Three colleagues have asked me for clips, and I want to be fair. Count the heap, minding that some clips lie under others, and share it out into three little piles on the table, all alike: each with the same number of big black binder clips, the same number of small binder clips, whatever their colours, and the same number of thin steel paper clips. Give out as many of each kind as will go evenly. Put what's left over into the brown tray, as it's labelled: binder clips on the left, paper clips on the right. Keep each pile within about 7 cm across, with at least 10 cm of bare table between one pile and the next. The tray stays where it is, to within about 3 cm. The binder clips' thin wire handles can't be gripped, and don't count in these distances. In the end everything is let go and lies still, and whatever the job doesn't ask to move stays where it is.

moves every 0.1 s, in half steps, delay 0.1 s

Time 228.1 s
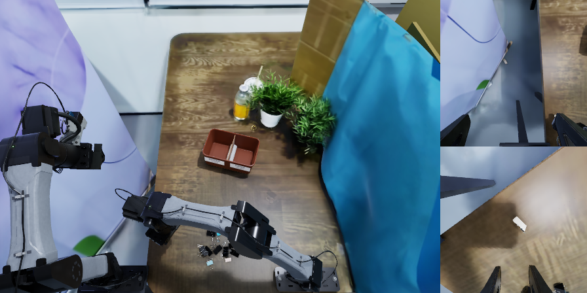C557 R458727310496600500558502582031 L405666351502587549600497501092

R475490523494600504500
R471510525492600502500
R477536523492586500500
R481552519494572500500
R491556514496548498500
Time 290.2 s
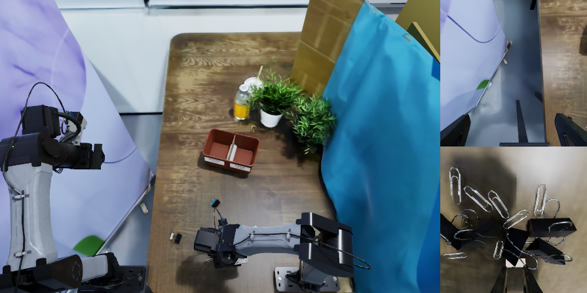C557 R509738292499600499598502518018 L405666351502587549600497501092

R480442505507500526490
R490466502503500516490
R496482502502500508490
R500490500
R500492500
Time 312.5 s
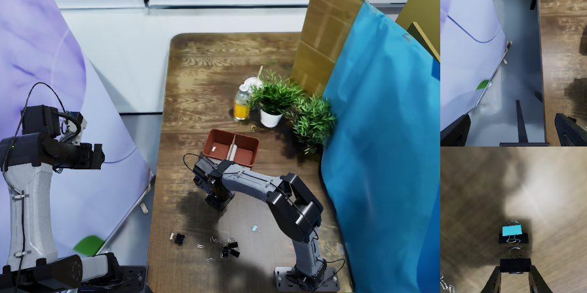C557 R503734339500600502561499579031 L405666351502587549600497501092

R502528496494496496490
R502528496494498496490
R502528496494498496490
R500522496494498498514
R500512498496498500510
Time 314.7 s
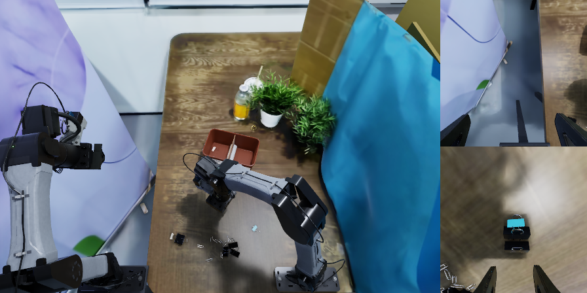C557 R504730336497600502555500583041 L405666351502587549600497501092

R500472340508434508500
R498484338508432510500
R500496370506446508500
R499506398506458508500
R497514440504478506500
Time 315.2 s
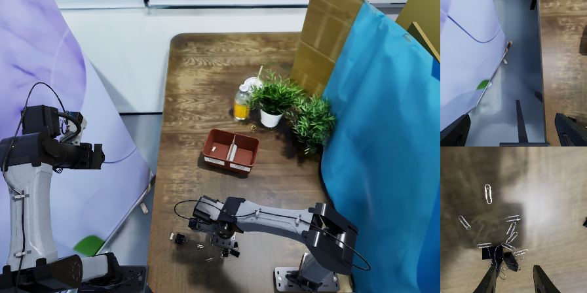C557 R505728306493600503518499598041 L405666351502587549600497501092

R500518464504490504500
R497504486504496506500
R496496492
R494488496
R494486496
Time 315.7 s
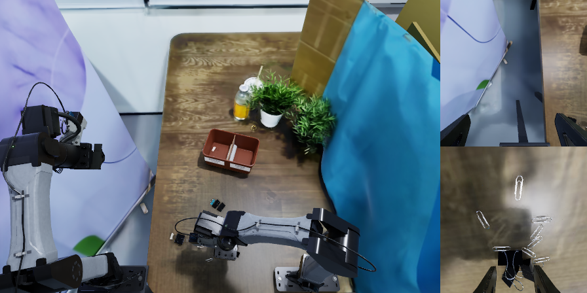C557 R506733300493600502510498599041 L405666351502587549600497501092

R494486496
R494486496
R494486498
R496490500
R498494502
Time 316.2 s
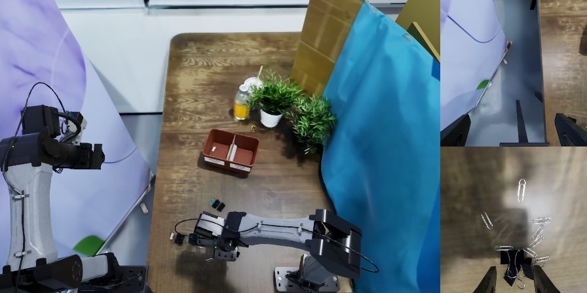C557 R505731299491600503509498600041 L405666351502587549600497501092

hold
hold
hold
R500498500500500500511
R500500500500500500511
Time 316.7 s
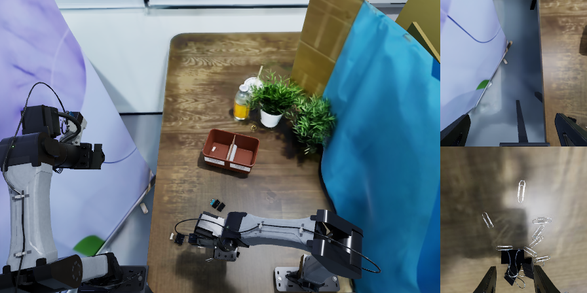C557 R505731299490599503510498599045 L405666351502587549600497501092

R500500500500500500505
hold
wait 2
R506516500498502494492
R512530499497502486492
R516542497495502482500
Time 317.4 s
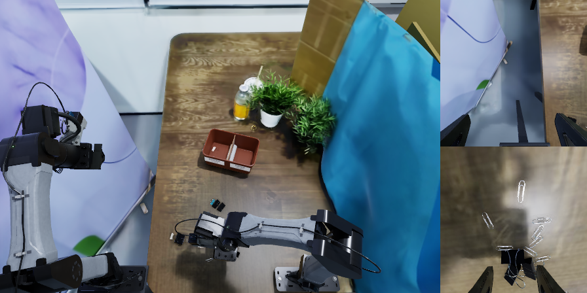C557 R505731299490599503510498599045 L405666351502587549600497501092

R520552495493500478500
R516544497495500482500
R514534497495500484500
R510524498496500490500
R508518498498500492500
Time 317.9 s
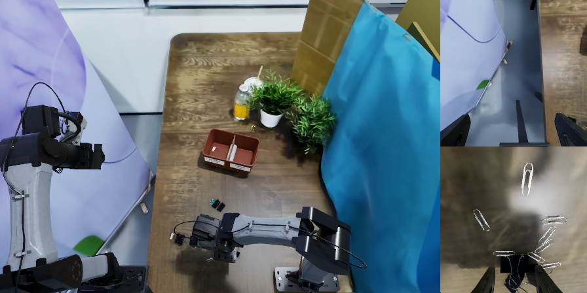C557 R508737299499600500510500599043 L405666351502587549600497501092

R506514498498500494500
R506514500498500494500
R506514498498500494500
R506514498498500494500
R506512500
R504508500
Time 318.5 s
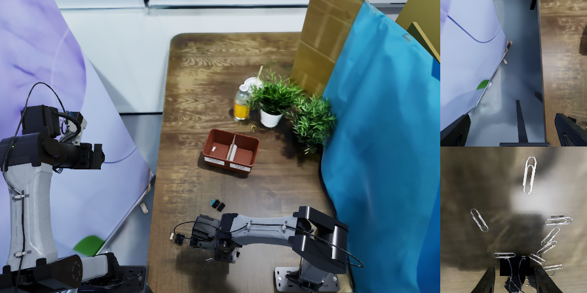C557 R508738298501600500510500599043 L405666351502587549600497501092

R502504500
hold
hold
hold
R500500500500500500460
R500500500500500500460
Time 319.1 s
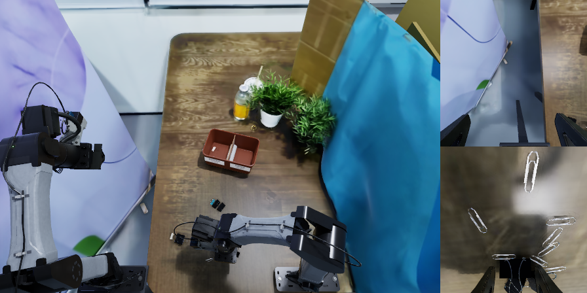C557 R508739298502600500510500599037 L405666351502587549600497501092

R500500500500500500470
R500500500500500500470
R500500500500500500470
R490478504504500508490
R482454507507500518490
R478442507507500524490
R476436509509500526490
R484456505505500518490
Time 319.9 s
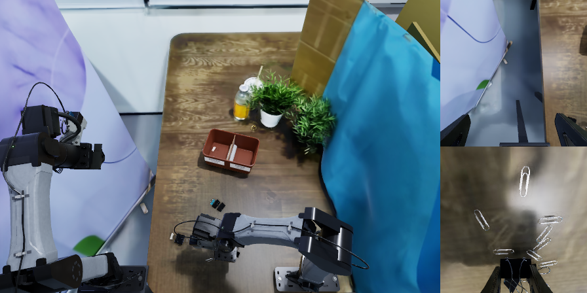C557 R507735299496600502511498599031 L405666351502587549600497501092

R490474504504500510490
R494482502502500508490
R494482502502500506490
R494482502502500506490
R494482502502500506490
R494484502502500506490
R496488502
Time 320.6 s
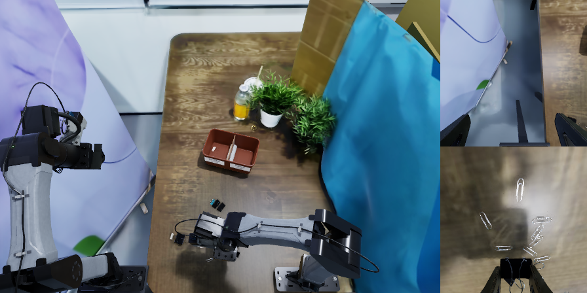C557 R506731300491600504511497599031 L405666351502587549600497501092

R498494500
hold
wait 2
R517496511498510500490
R535494520498520498490
R574496538494542494490
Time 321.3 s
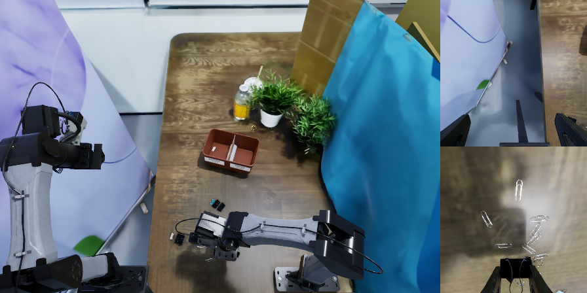C557 R506730300490599504512497599031 L405666351502587549600497501092

R610504549491558488490
R633514557489570485490
R635516557489574485490
R618528546489562487490
R598540535490548490490
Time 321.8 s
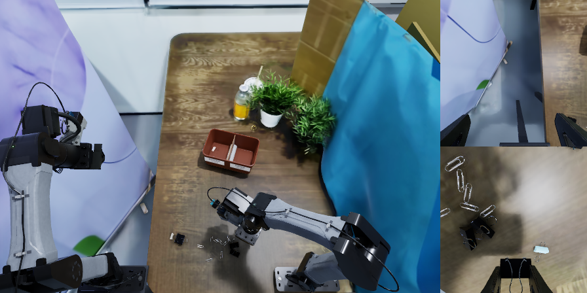C557 R528729313498600503552499586031 L405666351502587549600497501092

R561554515492524494490
R534562506496510496490
R516548495494500496490
R517534487492500494490
R515522489492498494490
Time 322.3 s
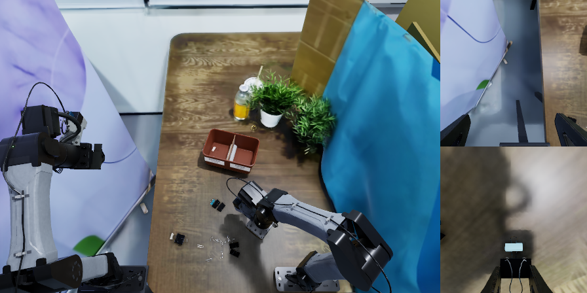C557 R537735317499600502565499576031 L405666351502587549600497501092

R512520493494500496490
R512518493494500496490
R512518493494500496490
R510516492494498496514
R504510494496498498510
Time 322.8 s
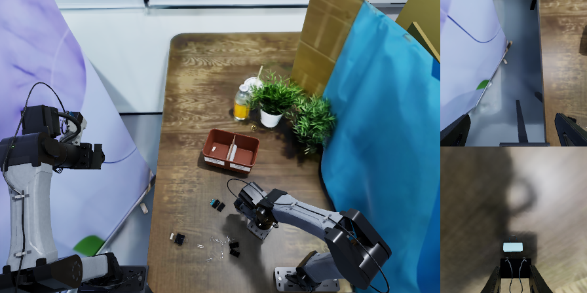C557 R538737317501600500565500576031 L405666351502587549600497501092

R502506498498500500508
hold
hold
hold
hold
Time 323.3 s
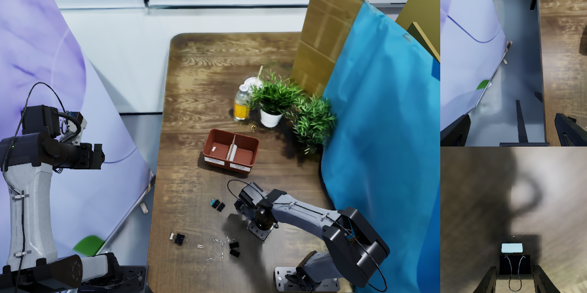C557 R538738316501600499565500576041 L405666351502587549600497501092

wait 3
R490472510511500511500
R479442521525500521500
R467424514523516521500
R462420500511530517500
R437438481497556512500
R403446475497574516500
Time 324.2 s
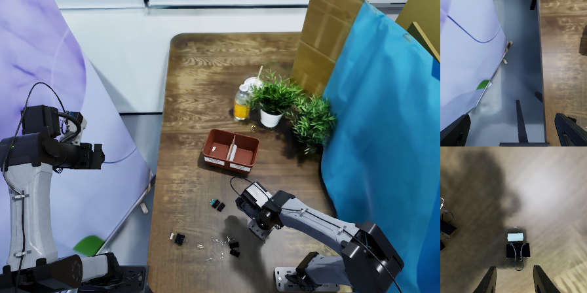C557 R536730316495600505570500571041 L405666351502587549600497501092

R389466467493588516505
R392486459487598513505
R410502466489586511500
R421508476495572512500
R446510489500548508500
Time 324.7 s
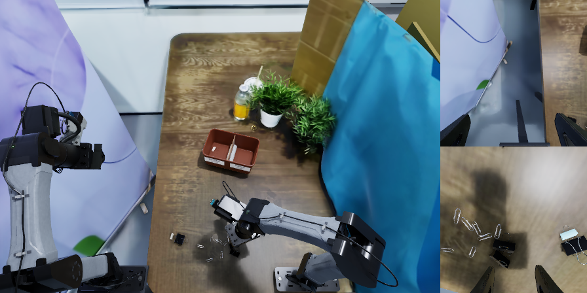C557 R517729308492600503593506535045 L405666351502587549600497501092

R462510496502530506500
R474500503502518506500
R484494503502510504500
R488490501502506502500
R488490501
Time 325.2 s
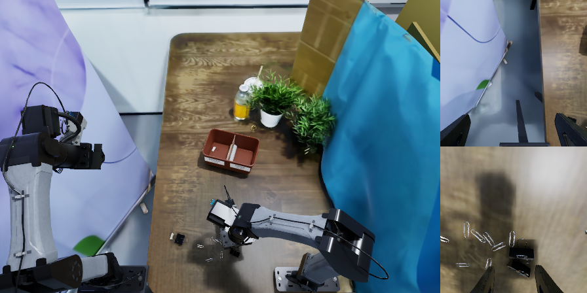C557 R513732307490599503598509520045 L405666351502587549600497501092

R488490503
R488490503
R488490501
R488490503
R492492504
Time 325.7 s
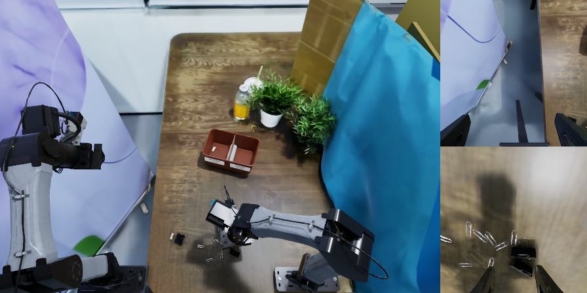C557 R512731307490599503598510518045 L405666351502587549600497501092

R498496504
hold
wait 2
R508516496498504492500
R516532493493508486500
R520542491491508482500
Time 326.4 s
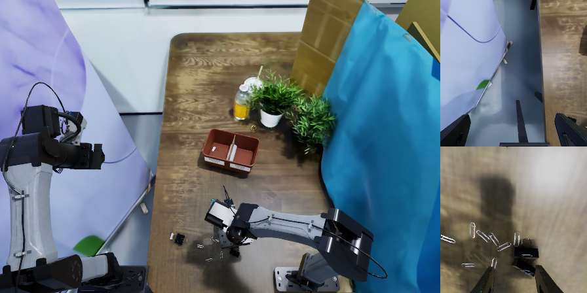C557 R512732307491600503598508517045 L405666351502587549600497501092

R520540493491506484500
R516528495495504488500
R514522495494502490500
R510512496498502494500
R506508498
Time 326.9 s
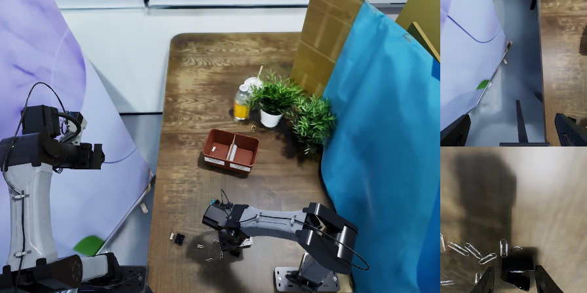C557 R514738305501600498599499515045 L405666351502587549600497501092

R504502500
R504502500
R504502500
R504502500
R504502500
R504502498
R504502498
R504502498
R504502498
R504502498
R504502498
R504502498
R504502498
R504502498
R504502498
R504502498
R504502498
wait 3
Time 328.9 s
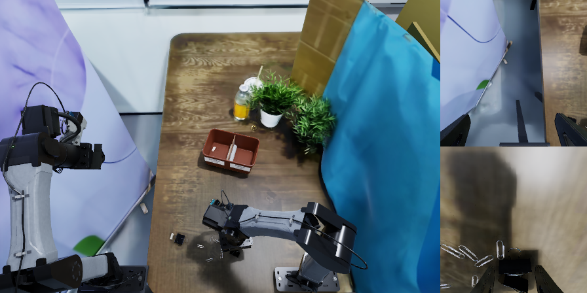C557 R515739305502600498599498514045 L405666351502587549600497501092

hold
R500500500500500500460
R500500500500500500460
R500500500500500500470
R500500500500500500470
R500500500500500500470
R490478506504500510490
R480454509509500520490
R475444511511500525490
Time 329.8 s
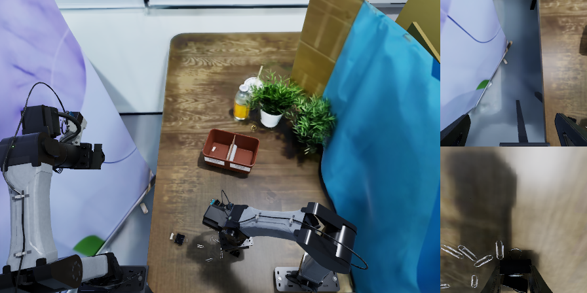C557 R515738305501600499599499514031 L405666351502587549600497501092

R477442511511500525490
R486464507505500516490
R492480504504500508490
R494488502
R494490502
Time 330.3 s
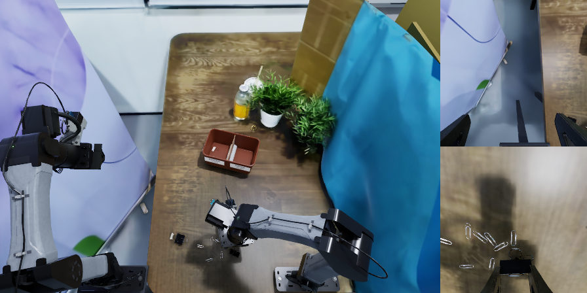C557 R512732307491600504599508514031 L405666351502587549600497501092

R496490502
R494490502
R494490502
R496492502
R496494502
R496496502
R498498502
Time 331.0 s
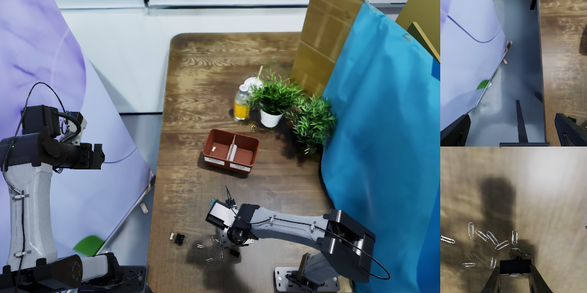C557 R512731307490599504598510514031 L405666351502587549600497501092

R498498502
R498498502
hold
R498498502
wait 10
R518496505500484498490
R538494510498470496490
R569496515498446492490
R595504517497426488490
R614516512497410482490
R618522510495400480490
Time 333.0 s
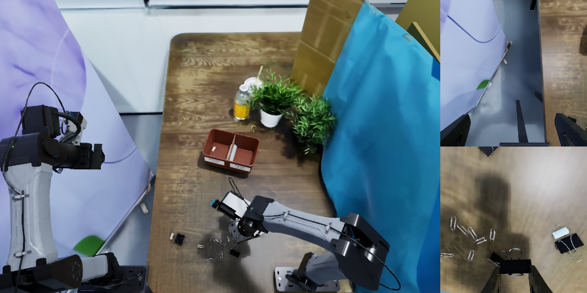C557 R523727311492600504593506535031 L405666351502587549600497501092

R606534507495408484490
R594544507495418486490
R564558497494442490490
R536564492496462494490
R523550487494478494490
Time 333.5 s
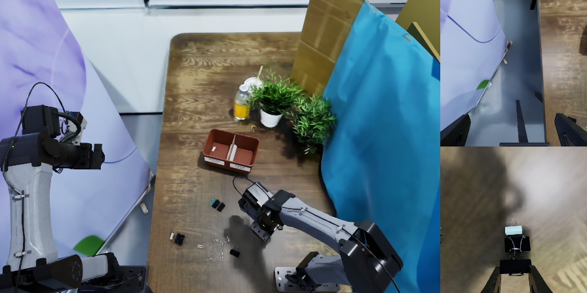C557 R539733315497600502570500572031 L405666351502587549600497501092

R521536481490488492490
R519526483492494492490
R517522485492496494490
R517522485492498494490
R517522485492498494490
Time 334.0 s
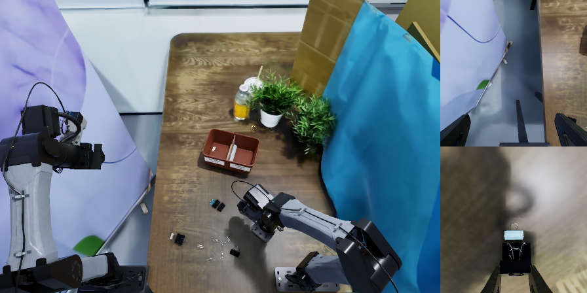C557 R540735315498600502565500576031 L405666351502587549600497501092

R513518487494500494514
R513516489494500496510
R511514489494500496508
R504504496
hold
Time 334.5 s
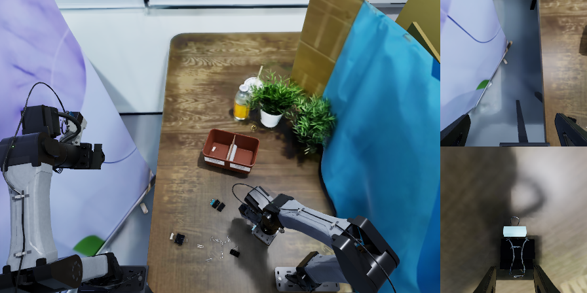C557 R542738313500600499564501577041 L405666351502587549600497501092

hold
hold
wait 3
R489472513513500511500
R479444527529500523500
R469426519523524523500
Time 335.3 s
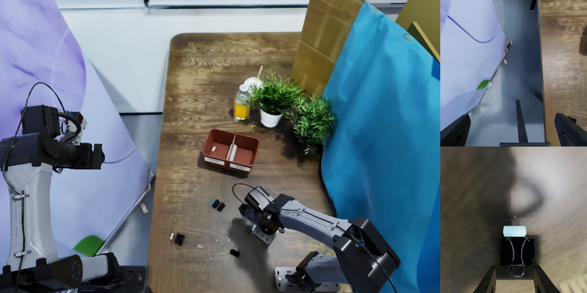C557 R541736313498600502564500577041 L405666351502587549600497501092

R468428502509546516500
R457444486495570512500
R435448485495586514500
R429460481493596516500
R429472477491604514500
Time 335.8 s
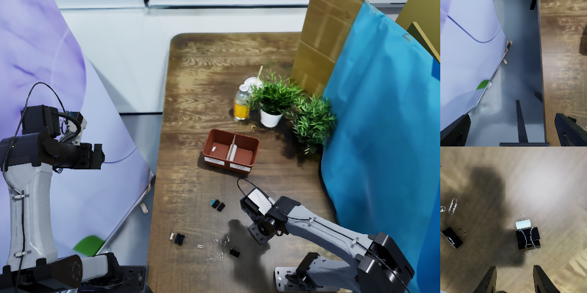C557 R535727311492599506583503555041 L405666351502587549600497501092

R429482473487608513506
R427484472487608513506
R427486472487610513500
R423490472489608515500
R425500474489596513500
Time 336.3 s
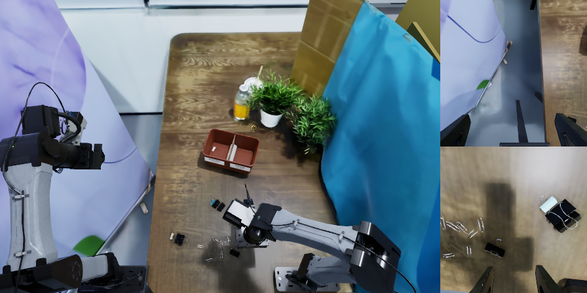C557 R522727304491600503599509493046 L405666351502587549600497501092

R431508475491584512500
R447512481494558510500
R461512488498536508500
R474504497500520506500
R486500495500512504500
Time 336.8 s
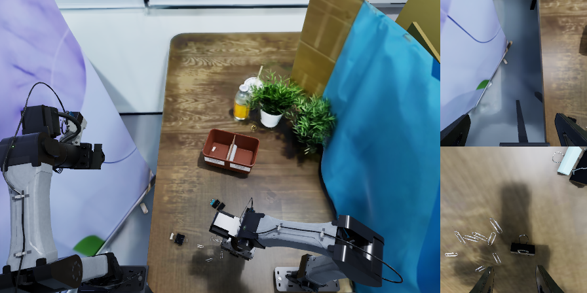C557 R514731301488599504591512461046 L405666351502587549600497501092

R490496496500506502500
R492496496
R492496496
R492496496
R494496498
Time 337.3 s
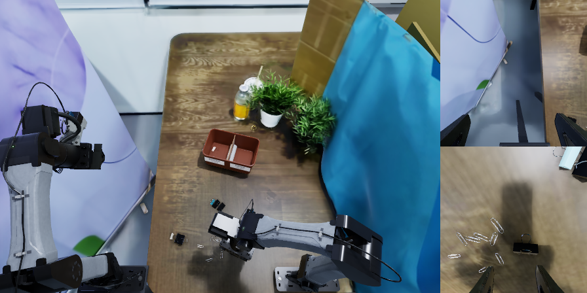C557 R514731301488599504590513458046 L405666351502587549600497501092

R494496500
R496496502
R496496502
R496496502
R496496502
R496496502
R496496502
R498498502
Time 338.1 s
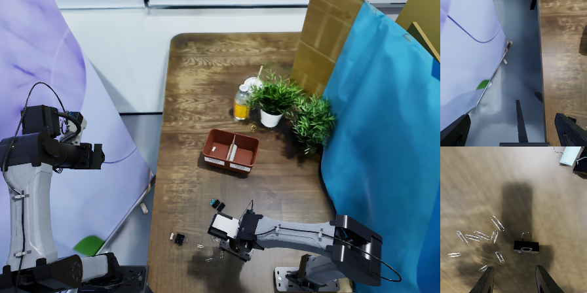C557 R513731301487599504590513458046 L405666351502587549600497501092

hold
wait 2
R504516496496500494500
R508532492493498488500
R512540491491498484500
R512538491491498484500
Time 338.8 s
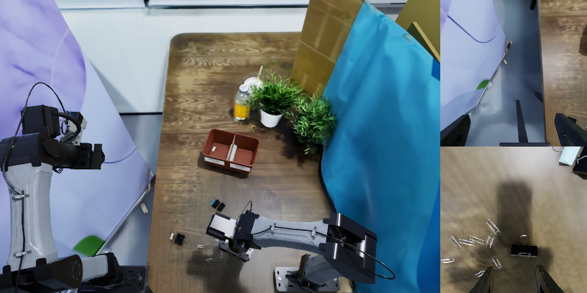C557 R515735300494600501590506458046 L405666351502587549600497501092

R508526492492500490500
R506518494494500492500
R502508494
R500504496
hold
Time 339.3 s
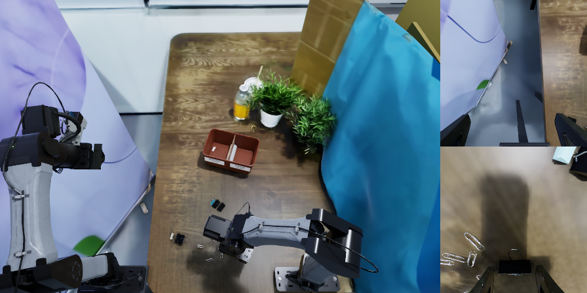C557 R516739300500600499591499458046 L405666351502587549600497501092

hold
R500502496
R500502496
R500502496
R500502496
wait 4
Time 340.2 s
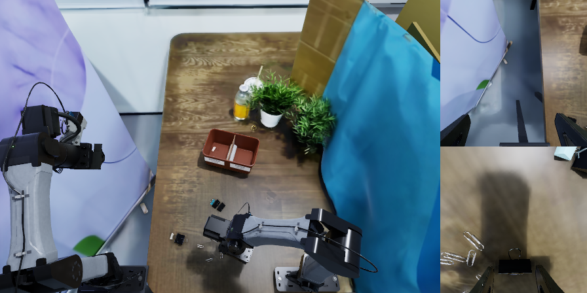C557 R516739299500600498591499458046 L405666351502587549600497501092

R502500500500500500460
R502500500500498500460
R502500500500500500470
R502500500500500500470
R502500500500500500470
